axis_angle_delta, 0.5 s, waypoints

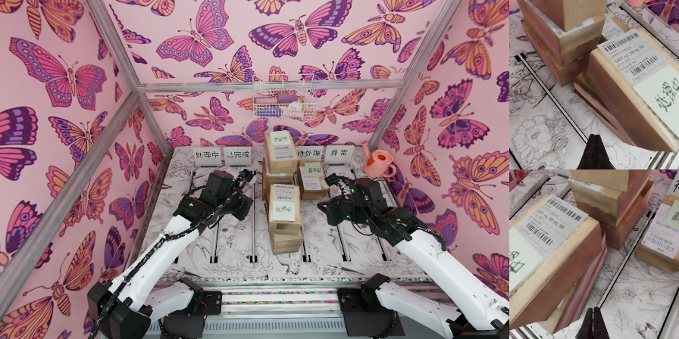R 249 -141 244, 55 49 -68, 54 -83 -16, 0. L 267 97 248, 46 -59 -66, -67 -72 17, 0. Camera -98 80 887, 62 0 -78, -1 -100 -1

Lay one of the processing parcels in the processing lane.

right position: -1.3 1.7 0.2; rotation: 0.12 0.64 0.76 6.9
left position: -1.4 -1.7 0.1; rotation: 0.01 0.60 -0.80 7.6
